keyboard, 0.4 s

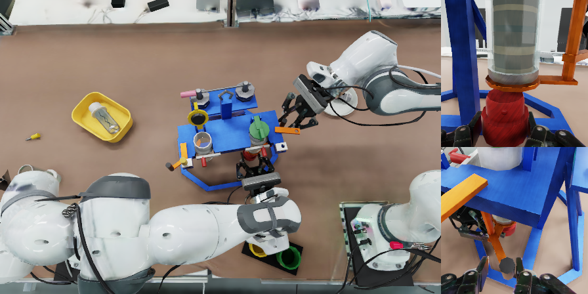R 202 729 337, -56 76 -32, -50 -1 87, 36. L 92 844 267, -19 19 96, 98 -2 20, 54. Camera 934, -2 94 33, 100 2 0

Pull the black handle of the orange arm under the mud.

L> x39
